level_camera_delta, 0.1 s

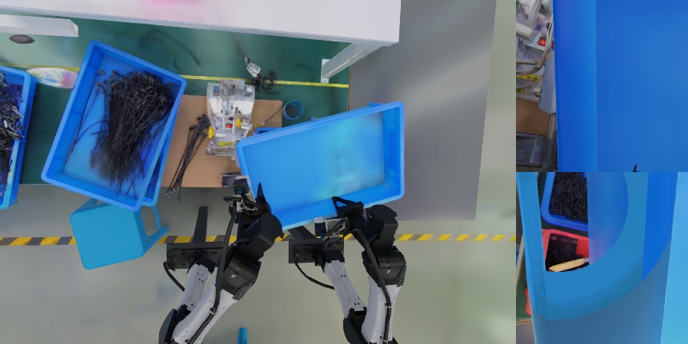R 369 846 -175, -23 86 45, -24 -50 83, 10. L 108 800 -124, 17 74 66, 93 -34 14, 36. Camera 1099, 15 98 -10, 99 -15 0

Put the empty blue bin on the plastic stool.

R500500500500500500490 L499521505496500503498
